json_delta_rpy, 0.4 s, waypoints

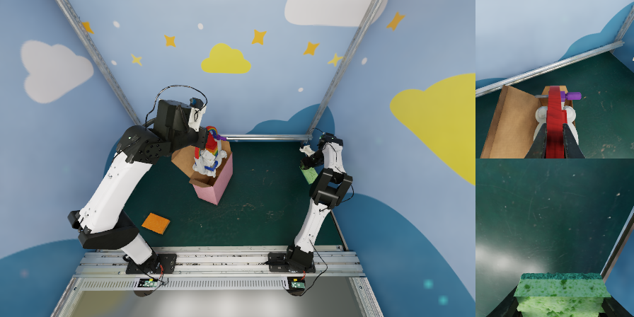R 460 -480 96, 19 8 -98, 33 -94 -2, 61. L 373 60 433, 80 -32 -51, -38 -93 -2, 14. Camera -52 -56 800, 63 -2 -78, -1 -100 2

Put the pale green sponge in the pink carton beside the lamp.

{"right": {"position": {"x": 0.1, "y": 0.0, "z": 0.1}, "rotation": {"roll": -0.1, "pitch": -0.1, "yaw": 0.0}, "grip": 0.65}, "left": {"position": {"x": 4.8, "y": -0.9, "z": 9.6}, "rotation": {"roll": -0.1, "pitch": -3.5, "yaw": 0.9}, "grip": 0.00}}
